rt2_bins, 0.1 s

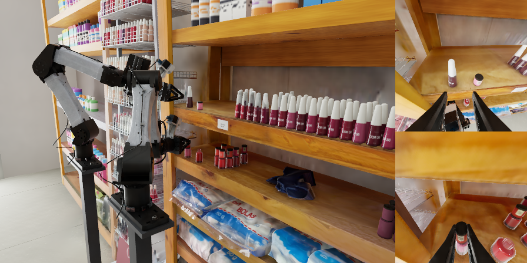R 366 83 68, 98 18 -9, 18 -98 2, 21. L 312 56 263, 96 -12 -27, -11 -99 4, 46. Camera -273 -844 379, 59 78 -23, 80 -60 0

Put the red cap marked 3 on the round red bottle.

0 127 126 132 128 128 128 232 128 128 128 128 128 128 130
